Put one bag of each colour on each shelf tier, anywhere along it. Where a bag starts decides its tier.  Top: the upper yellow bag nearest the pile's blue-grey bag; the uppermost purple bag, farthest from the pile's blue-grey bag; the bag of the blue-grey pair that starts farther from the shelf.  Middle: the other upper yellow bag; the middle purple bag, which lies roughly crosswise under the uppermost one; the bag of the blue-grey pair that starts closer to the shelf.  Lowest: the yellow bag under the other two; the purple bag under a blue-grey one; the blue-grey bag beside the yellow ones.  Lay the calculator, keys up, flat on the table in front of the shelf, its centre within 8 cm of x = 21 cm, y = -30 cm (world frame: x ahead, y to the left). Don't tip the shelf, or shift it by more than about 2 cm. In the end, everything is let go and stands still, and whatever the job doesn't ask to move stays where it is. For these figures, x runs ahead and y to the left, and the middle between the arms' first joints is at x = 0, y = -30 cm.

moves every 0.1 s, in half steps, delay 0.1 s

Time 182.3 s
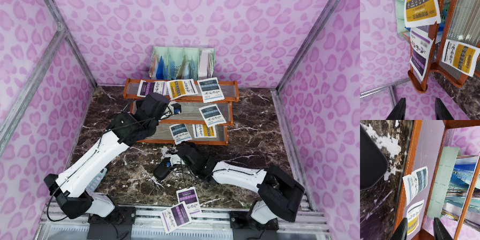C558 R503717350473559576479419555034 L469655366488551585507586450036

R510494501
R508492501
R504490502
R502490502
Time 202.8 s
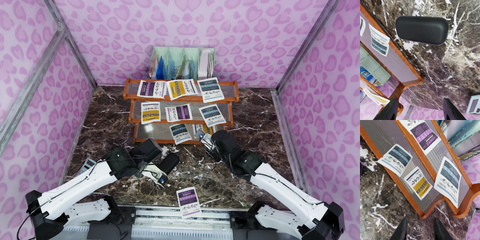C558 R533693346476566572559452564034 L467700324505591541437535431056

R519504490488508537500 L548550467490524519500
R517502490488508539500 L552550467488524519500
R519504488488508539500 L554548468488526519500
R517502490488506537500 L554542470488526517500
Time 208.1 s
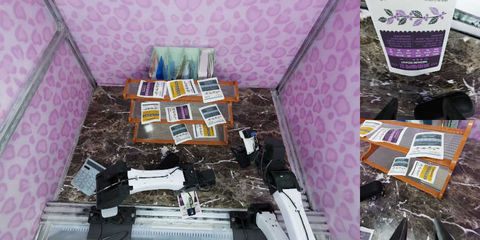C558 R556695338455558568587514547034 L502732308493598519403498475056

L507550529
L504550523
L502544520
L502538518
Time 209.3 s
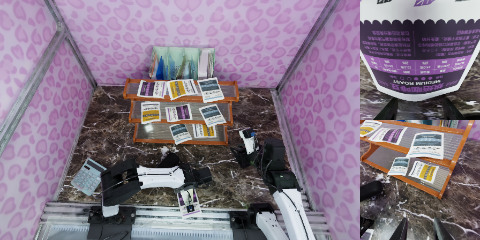C558 R556695338455558568587514547034 L503743312496598520403501476056

L495516508
L493516507
L493516507
L493514505
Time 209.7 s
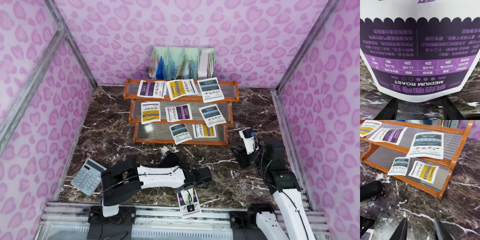C558 R556695338455558568587514547034 L503744313496598520403501476056

L496508504
L496508504
L500502484
L506498464
L497498453500486502500
L486498446500470502500
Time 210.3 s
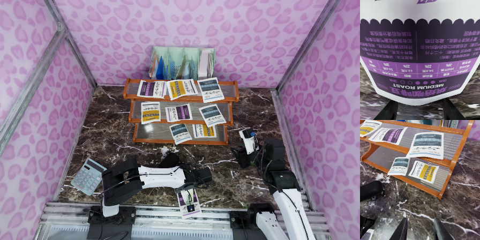C558 R556695338455558568587514547034 L504744311496598520403501476056

L475500449500456502500
L467500448498448502500
L464500442496444504500
L465500436494444503500
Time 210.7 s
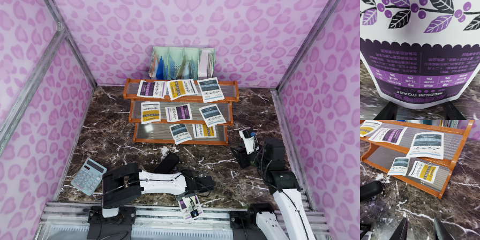C558 R556695338455558568587514547034 L503744306493597522409503460056

L469500430492442503500
L472502427492442503500
L475500429492440503500
L479500433492440503500
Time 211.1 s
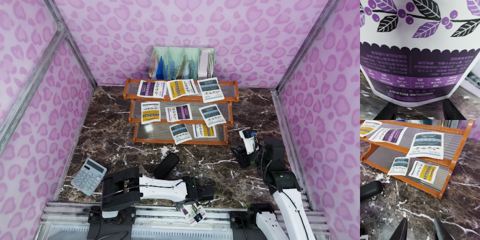C558 R556695338455558568587514547034 L500744297488598518424503436056

L485498436494440503500
L490498439496440504500
L500496440498442502500
L502496440498442502500
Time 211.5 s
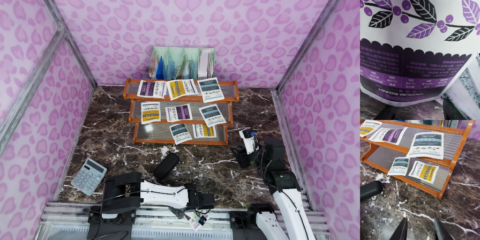C558 R556695338455558568587514547034 L498744290484598514441502420056

L506496440498442502500
L508496441496442502500
L512496441496442504500
L516496441496442504500
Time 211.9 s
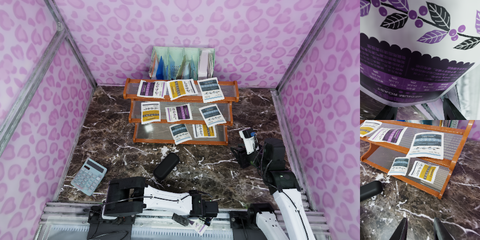C558 R556695338455558568587514547034 L500744282482598509466502406056

L520496440496442502500
L522496444498444502500
L524496448494456497500
L511478449492472495500
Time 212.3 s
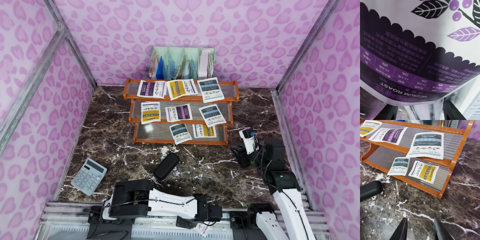C558 R556695338455558568587514547034 L500744279476597507489505401056

L499458452487484493500
L503460452487492491500
L505462452485498490500
L502472460487500495500
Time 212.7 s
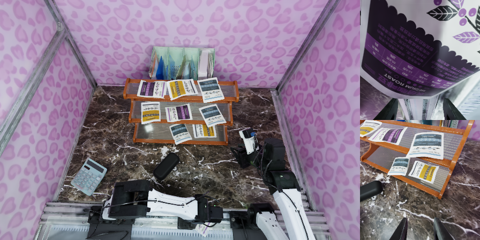C558 R556695338455558568587514547034 L501741275478597503497503400056

L500480480494498497500
L501480490
L501480494
L501480494
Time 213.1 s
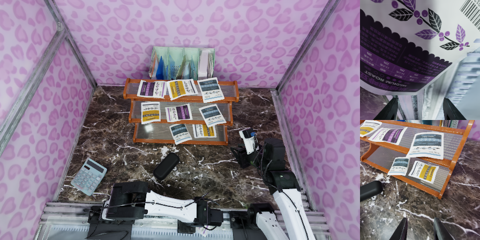C558 R556695338455558568587514547034 L500741273477597501498500400056

L503484494
L504488496
L504496498
hold
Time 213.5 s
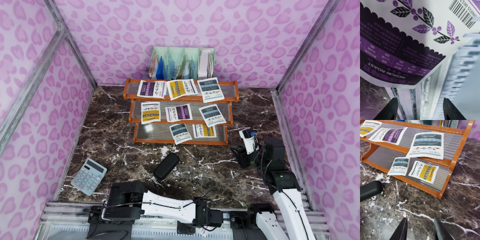C558 R556695338455558568587514547034 L500739273479598501498500400056

hold
hold
L500498502505514492480
L500494504510526483480
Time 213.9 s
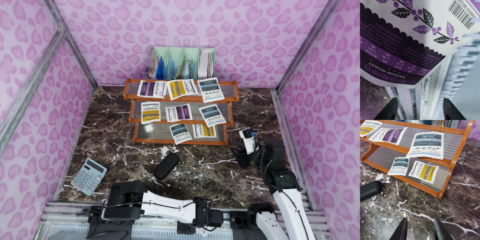C558 R556695338455558568587514547034 L501739272479598501498500400052

L499490506512538477489
L501490510515544473500
L507494513517546472500
L508498515519546472500
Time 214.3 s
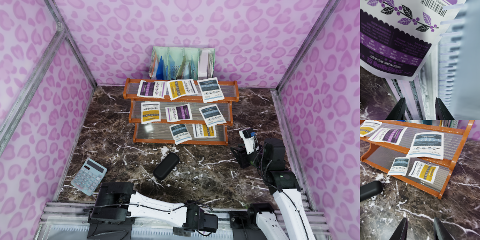C558 R556695338455558568587514547034 L499735272491599508480506402037

L510498515521548470500
L514496516521548470500
L514492516522548468500
L519492514522548468500
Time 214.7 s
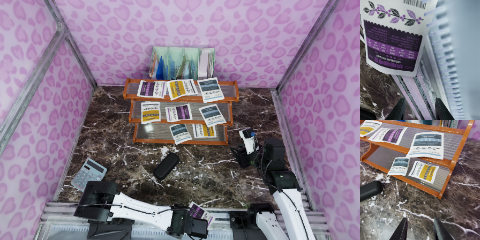C558 R556695338455558568587514547034 L497734272504599515462515409037

L519490512522548468500
L521490512520546468500
L521490512520546468500
L521488510522546468500
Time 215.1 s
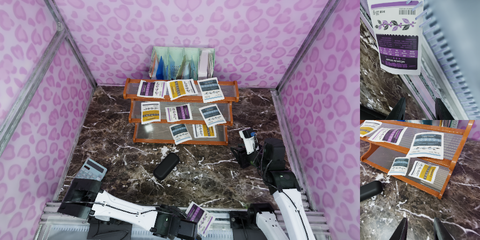C558 R556695338455558568587514547034 L497731273521596519446528421037

L523486509522548466500
L523486507522548466500
L523484507520548466500
L526482505520548466500
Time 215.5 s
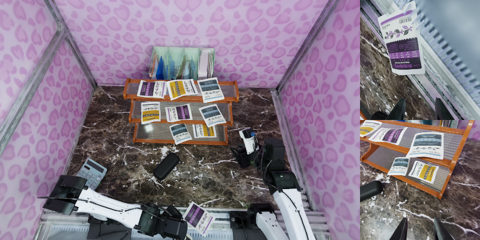C558 R556695338455558568587514547034 L496729274538590519434541437037

L526482503520548466500
L526480503520546466500
L524480501520546466500
L524478501518546464500
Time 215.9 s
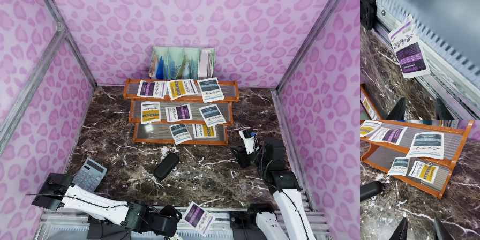C558 R556695338455558568587514547034 L496727275554583516428555458037

L524478503518548464500
L524476499518548464500
L525474497518550464500
L523472492516550463500
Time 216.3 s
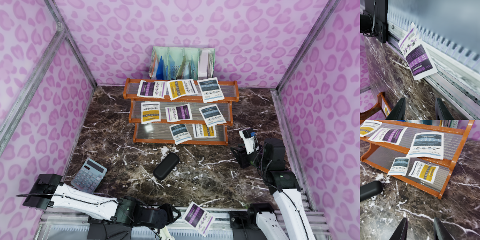C558 R556695338455558568587514547034 L496725276567574509429567478037

L521472492516552463500
L519472490516552463500
L519476488513540471500
L520482486508528479500
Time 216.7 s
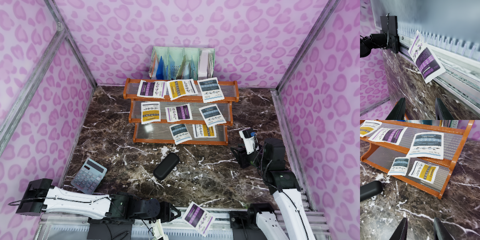C558 R556695338455558568587514547034 L496723277577563497437577498037

L518484486506518485500
L515490494503510488500
L512494497501506490500
L512494499501504490500
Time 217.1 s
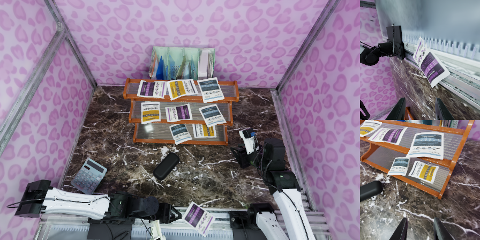C558 R556695338455558568587514547034 L497721275579561493439579504037

L512494501501502490500
L510492501501500492500
L508492501
L504496500
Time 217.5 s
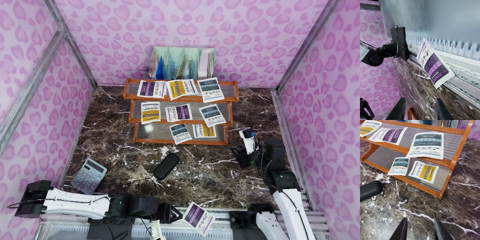C558 R556695338455558568587514547034 L498720275581557492443582505037

L502500502
hold
L498504502
L498504502
